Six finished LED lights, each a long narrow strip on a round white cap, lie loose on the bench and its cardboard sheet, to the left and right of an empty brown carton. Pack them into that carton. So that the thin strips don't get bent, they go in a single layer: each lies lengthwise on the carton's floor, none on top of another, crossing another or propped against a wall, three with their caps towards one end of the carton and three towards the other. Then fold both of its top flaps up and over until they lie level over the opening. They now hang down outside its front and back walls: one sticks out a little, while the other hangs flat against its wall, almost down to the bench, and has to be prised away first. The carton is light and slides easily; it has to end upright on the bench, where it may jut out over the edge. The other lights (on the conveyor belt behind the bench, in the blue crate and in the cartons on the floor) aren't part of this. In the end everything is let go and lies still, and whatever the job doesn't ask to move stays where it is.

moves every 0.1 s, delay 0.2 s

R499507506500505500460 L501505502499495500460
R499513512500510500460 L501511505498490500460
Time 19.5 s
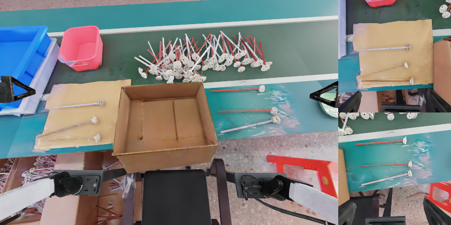C568 R609577293498589546600503497092 L388577299498590544600501504092

R497522518500517500461 L501518508497483500462
R498526521500523500479 L500522510496478500479
R499530523499527500490 L499526511495474500490
R501531524499530500500 L498527512495472500500
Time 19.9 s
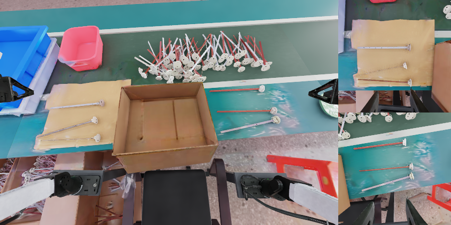C568 R608582298501588547599504490037 L389581300495591541599500511037

R503531524499531500500 L497527512496470500500
R503531524500532499500 L497526513497470499500
R503530525501531499500 L498527513497470499500
R502530525501531498500 L499527513497470499500
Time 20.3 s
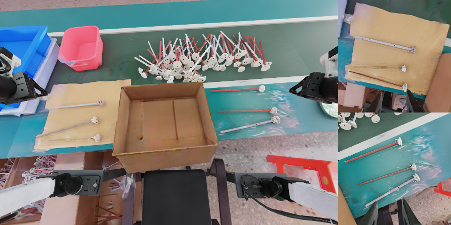C568 R606594307512589544594504466031 L391591305487594532594501535032

R503529525501531498500 L499528513497470499500
R502529525502530498500 L499527513498470499500
R502526527503530498500 L499527513498471499500
R502523528504530498500 L500527513498471499500
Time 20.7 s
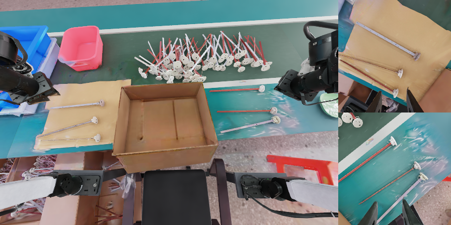C568 R605606316524590536581501441031 L391600309482596522581502559032

R501519532506529497500 L501528514499471498500
R500516533507529497500 L502528515499471498500
R499516533508528497500 L502527515500471498500
R499517532507528497500 L502526516500472498500
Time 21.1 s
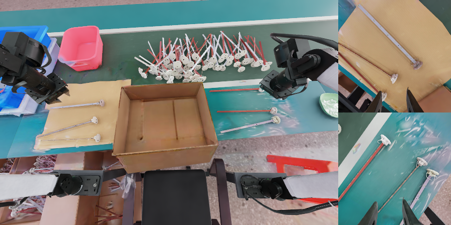C568 R605618323534591524562498422031 L392610313479597512562503579032

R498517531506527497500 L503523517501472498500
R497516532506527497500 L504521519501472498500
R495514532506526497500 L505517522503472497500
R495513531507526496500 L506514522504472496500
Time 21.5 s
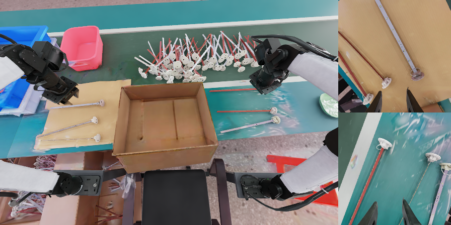C568 R604628333541590515540497408031 L393621315480598501538507592032

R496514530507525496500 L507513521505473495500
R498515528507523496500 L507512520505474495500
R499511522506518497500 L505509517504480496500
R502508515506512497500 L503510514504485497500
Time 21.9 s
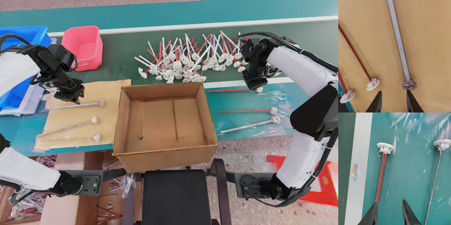C568 R603635341545589503516496401031 L394628320482598495513507599032

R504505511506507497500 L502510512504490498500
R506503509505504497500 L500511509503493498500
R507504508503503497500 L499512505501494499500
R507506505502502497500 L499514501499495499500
